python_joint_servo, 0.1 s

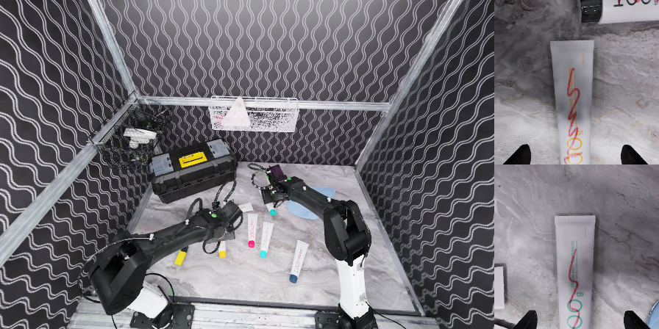R joints 29 122 96 -36 5 10, 461 -65 71, 46 14 -88, 29 -96 -1, 65. L joints -39 87 56 -44 -16 -51, 267 146 74, 36 7 -93, 22 -98 1, 65. Camera -93 23 838, 70 3 -71, 5 -100 1
right.servo_j([0.511, 2.131, 1.670, -0.629, 0.096, 0.180])
right.gripper.move(0.065)
left.servo_j([-0.688, 1.522, 0.973, -0.766, -0.282, -0.888])
left.gripper.move(0.065)

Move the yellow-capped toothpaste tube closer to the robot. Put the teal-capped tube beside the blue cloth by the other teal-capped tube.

right.servo_j([0.519, 2.144, 1.693, -0.644, 0.112, 0.191])
right.gripper.move(0.064)
left.servo_j([-0.689, 1.526, 0.969, -0.791, -0.294, -0.898])
left.gripper.move(0.064)
